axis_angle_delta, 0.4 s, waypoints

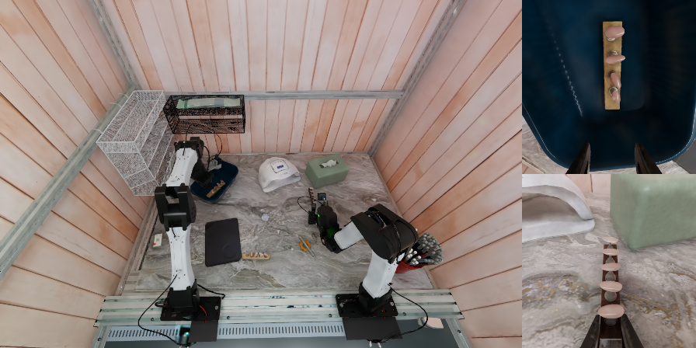R 389 -192 33, 91 2 -42, 3 -100 2, 17. L 476 311 98, 7 -5 -100, -64 -77 0, 38. Camera -113 62 871, 64 -1 -77, -2 -100 0

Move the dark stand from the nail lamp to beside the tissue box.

right position: -1.5 -4.9 0.9; rotation: 0.04 -0.07 -1.00 23.8; gripper: 0.0
left rotation: -0.42 -0.54 0.73 0.2; gripper: 3.8
